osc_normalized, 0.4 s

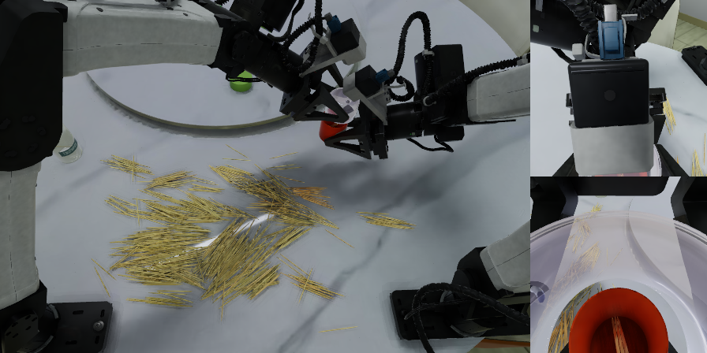R 293 -144 95, 17 90 -40, 98 -19 0, 44. L 292 -146 164, -20 -87 -46, -97 24 -2, 50. Camera -86 2 561, 53 -4 -85, -4 -100 3

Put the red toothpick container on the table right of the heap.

[0.000, 0.000, 0.000, -0.003, 0.006, -0.001, 0.30, 0.001, 0.002, -0.001, -0.005, 0.000, -0.005, 0.18]
